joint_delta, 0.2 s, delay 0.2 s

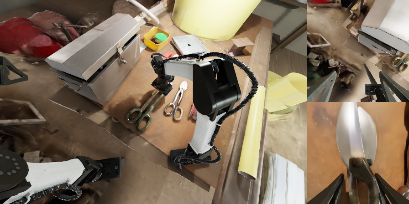R joints 16 118 80 -46 9 64, 389 -140 14, 13 -12 -98, -75 -66 -2, 69. L joints 40 91 109 -87 18 37, 281 387 304, 46 -2 -89, -2 -100 1, 94. Camera 34 15 574, 44 -15 -89, -13 -99 10

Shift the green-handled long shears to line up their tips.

R497500534454494498506
